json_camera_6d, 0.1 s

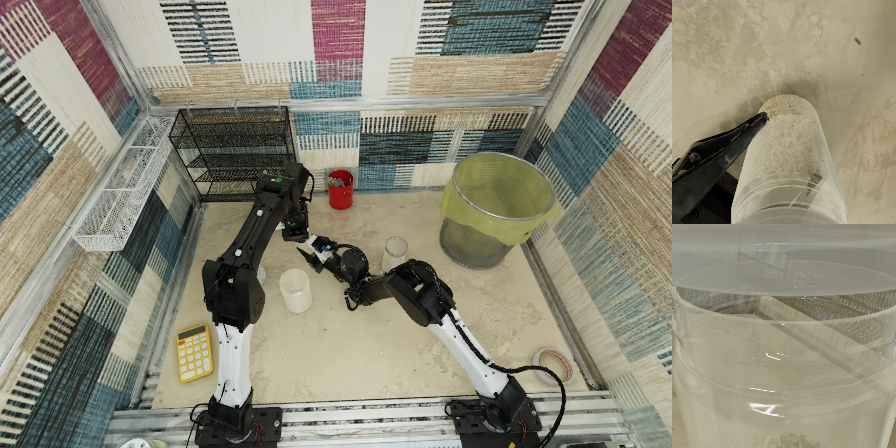R -94 60 1011, -79 -52 32, 60 -75 27, 54. L -102 21 928, 10 41 91, -8 -91 41, 55. Camera 905, -2 -62 -78
{"right": {"position": [-0.094, 0.060, 1.011], "rotation": [-0.099, -0.409, -0.907, 0.605, -0.749, 0.272], "gripper": 0.054}, "left": {"position": [-0.102, 0.021, 0.928], "rotation": [-0.992, 0.117, 0.056, -0.083, -0.906, 0.414], "gripper": 0.055}}

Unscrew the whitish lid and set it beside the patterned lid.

{"right": {"position": [-0.094, 0.060, 1.011], "rotation": [-0.100, -0.409, -0.907, 0.605, -0.749, 0.271], "gripper": 0.013}, "left": {"position": [-0.105, 0.016, 0.918], "rotation": [-0.992, 0.120, 0.049, -0.090, -0.909, 0.406], "gripper": 0.014}}
